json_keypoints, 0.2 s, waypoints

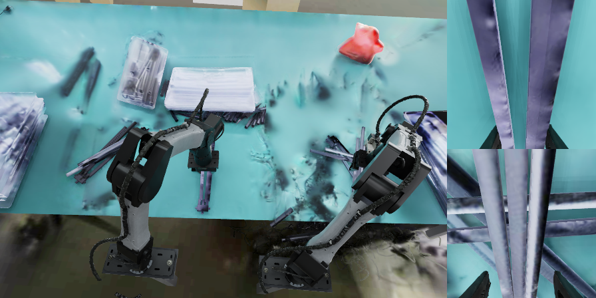R 353 -486 29, 10 2 -100, -24 -97 -4, 62. L 310 66 22, -1 -8 -100, 4 -100 8, 42. Camera -111 -3 869, 52 2 -85, 7 -100 3
{"right": {"points": [341.1, -488.6, 148.6, 362.8, -446.5, 31.0, 343.0, -526.2, 27.5]}, "left": {"points": [311.4, 76.0, 141.5, 311.7, 35.6, 24.4, 309.1, 97.2, 19.5]}}

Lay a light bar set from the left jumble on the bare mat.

{"right": {"points": [340.6, -488.2, 148.2, 361.7, -446.4, 30.6, 342.2, -525.0, 27.0]}, "left": {"points": [311.4, 76.0, 141.5, 310.8, 56.4, 22.7, 310.0, 76.4, 21.1]}}
